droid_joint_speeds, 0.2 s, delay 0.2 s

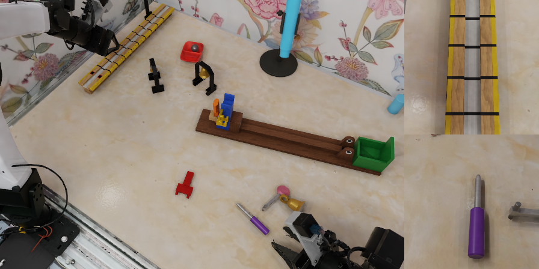R joints -2 89 28 -13 -59 -71, 240 -172 38, 18 85 -50, 98 -21 0, 40. L joints 26 107 74 -20 15 19, 448 477 99, 64 3 -77, 5 -100 -1, 75. Camera -7 -140 714, 46 30 -83, 54 -84 -1

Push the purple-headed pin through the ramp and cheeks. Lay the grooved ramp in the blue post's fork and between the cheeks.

[0.19, 0.15, -0.08, 0.48, 0.11, 0.34, 0.58, -0.04, 0.32, 0.10, 0.19, -0.02, -0.03, 0.19]
